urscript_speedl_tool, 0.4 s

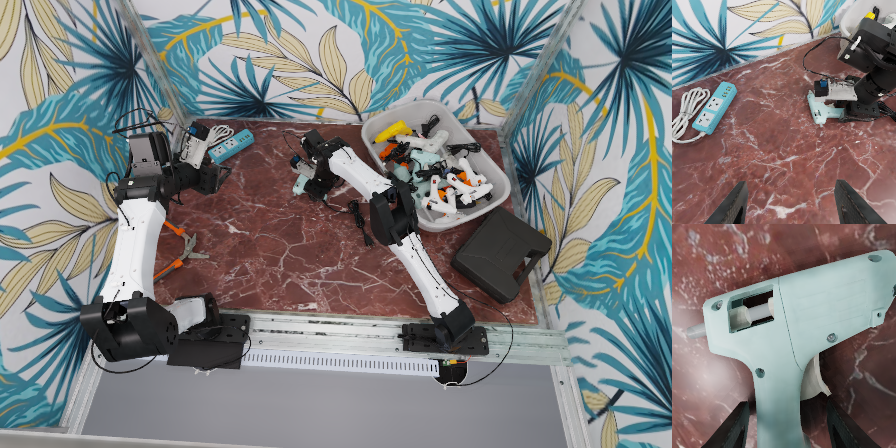R -57 936 626, -20 97 12, 56 1 83, 54. L -287 677 529, 39 59 71, 88 -1 -48, 57. Camera 951, 0 88 48, 100 0 0

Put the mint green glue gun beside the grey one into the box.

speedl(in_tool([0.002, 0.001, 0.001, 0.00, 0.00, 0.00]), a=5) # right
rq_move(103) # right
speedl(in_tool([0.000, 0.000, 0.000, 0.00, 0.00, 0.00]), a=5) # left
rq_move(95) # left
